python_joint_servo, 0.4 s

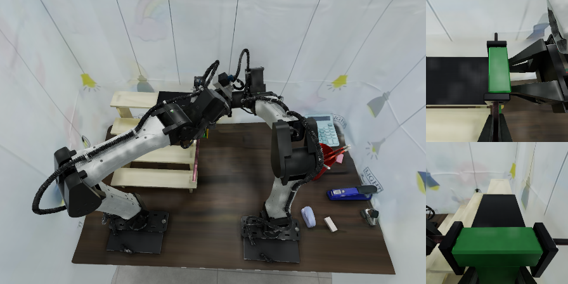R joints 12 103 72 -10 -77 -39, 363 15 238, -3 99 -15, 100 3 1, 34. L joints -51 79 76 -47 -38 -37, 300 24 270, 79 0 -61, 0 -100 0, 6. Camera -166 -42 855, 51 3 -86, 6 -100 0
right.servo_j([0.211, 1.795, 1.265, -0.169, -1.339, -0.689])
right.gripper.move(0.034)
left.servo_j([-0.887, 1.380, 1.325, -0.827, -0.661, -0.646])
left.gripper.move(0.006)

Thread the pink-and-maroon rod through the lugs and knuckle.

right.gripper.move(0.000)
left.servo_j([-0.895, 1.379, 1.335, -0.847, -0.666, -0.654])
left.gripper.move(0.036)
